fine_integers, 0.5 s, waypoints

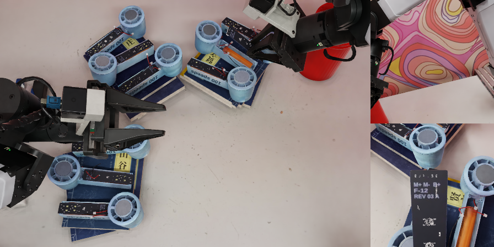R 409 -144 188, 26 69 -68, 95 -31 5, 19. L 218 30 276, -4 -99 10, -96 2 -26, 31. Camera -2 -3 711, 44 -2 -90, -2 -100 1
40907,-14415,18777,-20426,-15099,-9290,1854,21801,3037,27566,9744,-13340,14244,3104

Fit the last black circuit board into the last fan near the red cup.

45521,-18201,17337,-23990,-14509,-7115,0,21869,2812,28827,10136,-13221,14073,3130
